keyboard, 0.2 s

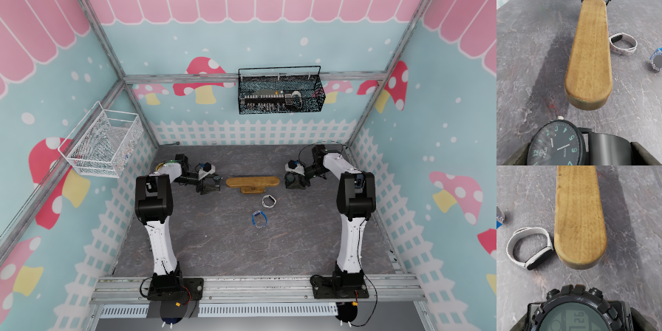R 194 811 548, -77 64 0, 1 1 100, 70. L -155 812 540, 89 44 10, 13 -3 -99, 74. Camera 888, 0 78 62, 100 0 0

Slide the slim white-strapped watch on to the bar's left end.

R> x10 L> x11
